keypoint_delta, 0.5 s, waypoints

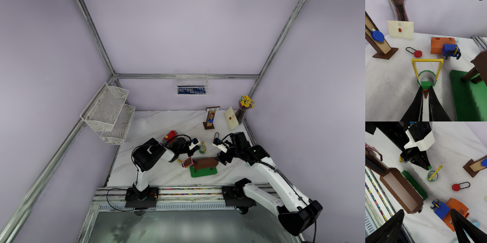R 238 702 326, -42 83 37, 54 -11 84, 85. L 125 815 416, 89 35 30, 32 1 -95, 11. Camera 892, 1 77 63, 100 -1 0

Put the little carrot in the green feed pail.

R500500500498501496503500504 L505501500497499510504499489
